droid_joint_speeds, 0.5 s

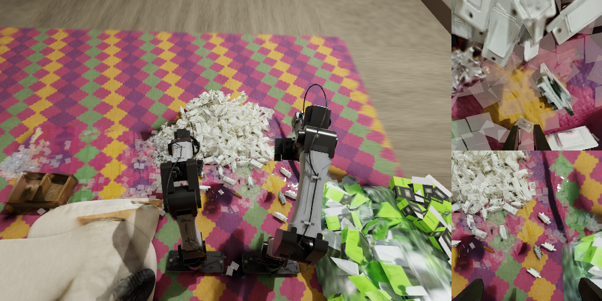R joints -13 78 98 -84 -6 -10, 277 -178 305, 46 0 -89, -2 -100 -1, 92. L joints 9 103 67 -48 6 20, 337 170 39, 12 -9 -99, -19 -98 7, 16. Camera -187 47 986, 57 -1 -82, 1 -100 2

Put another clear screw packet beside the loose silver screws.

[0.00, 0.00, 0.00, 0.00, 0.00, 0.00, 0.00, -0.02, -0.03, -0.02, -0.05, -0.06, -0.69, 0.75]
